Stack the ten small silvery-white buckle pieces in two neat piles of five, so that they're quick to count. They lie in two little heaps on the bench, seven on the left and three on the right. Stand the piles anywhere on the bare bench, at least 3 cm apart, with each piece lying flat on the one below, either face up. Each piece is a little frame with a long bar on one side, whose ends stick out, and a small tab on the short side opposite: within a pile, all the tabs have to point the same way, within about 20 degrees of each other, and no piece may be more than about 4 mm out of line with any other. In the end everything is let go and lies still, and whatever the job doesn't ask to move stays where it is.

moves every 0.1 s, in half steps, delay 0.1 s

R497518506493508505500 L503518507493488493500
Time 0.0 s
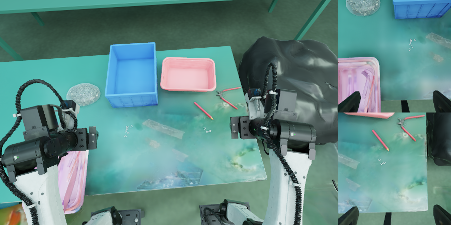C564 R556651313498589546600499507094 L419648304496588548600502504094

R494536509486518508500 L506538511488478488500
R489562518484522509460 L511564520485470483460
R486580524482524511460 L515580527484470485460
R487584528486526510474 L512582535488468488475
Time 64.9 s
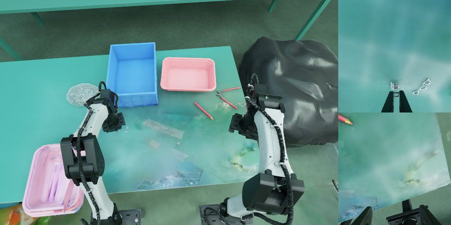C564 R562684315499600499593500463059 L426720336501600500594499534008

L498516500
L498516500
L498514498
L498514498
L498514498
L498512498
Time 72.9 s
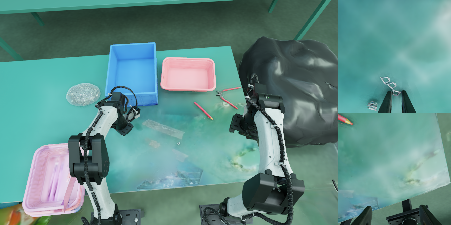C564 R562684315499600499593500463059 L435724334500600498577499436012

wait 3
L501466508510498500500
L501432514521498498500
L501418516525498498500
L502406521527500499500
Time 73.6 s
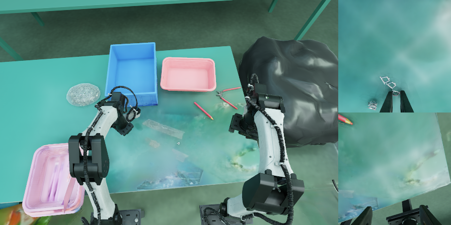C564 R562684315499600499593500463059 L435723334500600499577499436011

L501422518523454496500
L500446512514408490500
L515442505508398489500
L531424499506406491500
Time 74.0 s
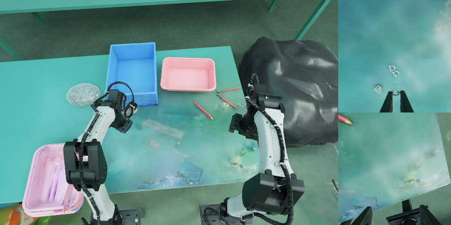C564 R562684315499600499593500463059 L436716336501600506588502452011

L556424492503422494500
L574426487505432495500
L569440480503442496500
L567446476502444498500
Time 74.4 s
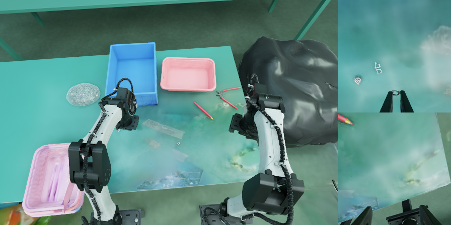C564 R562684315499600499593500463059 L446713335502600505599499483011

L567450478502444498500
L564450481504446499500
L568450482504448499500
L570452484504446501500
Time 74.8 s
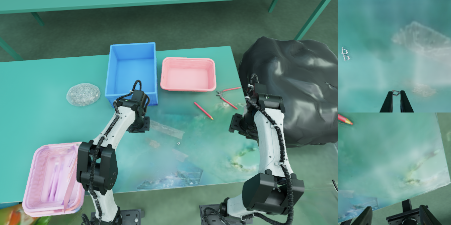C564 R562684315499600499593500463059 L458713330502600501600498503011

L568452486504448501500
L570458482504446501500
L571468478500446500500
L565476479498446502500
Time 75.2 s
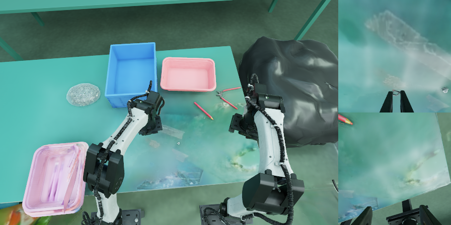C564 R562684315499600499593500463059 L472709327502600503598497522011

L564490481495446503500
L565508479493446503500
L563518477493448505500
L563520477495448503500
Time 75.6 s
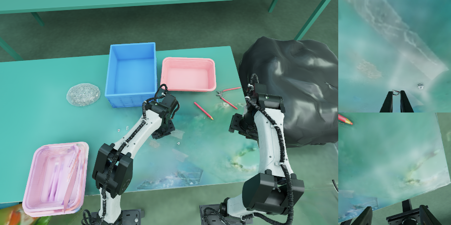C564 R562684315499600499593500463059 L485710324502600501591498541011

L558516484497450504500
L548512490498454502500
L541508499500460502500
L526502503502468502500
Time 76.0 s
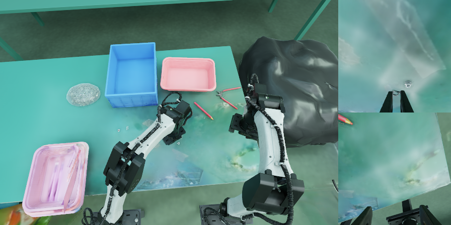C564 R562684315499600499593500463059 L495715320501600498583501556011

L520498502502468502500
L518498503504468501500
L519498506504468501500
L519498506504472501500
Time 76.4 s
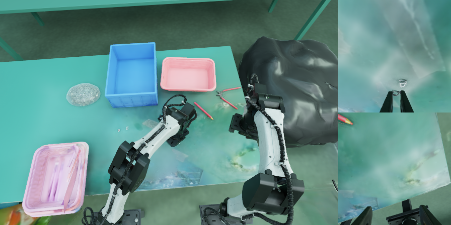C564 R562684315499600499593500463059 L498717318500600497576502565011

L519500508504474501500
L519498509506474501500
L514498513506464499500
L509500516506452499500
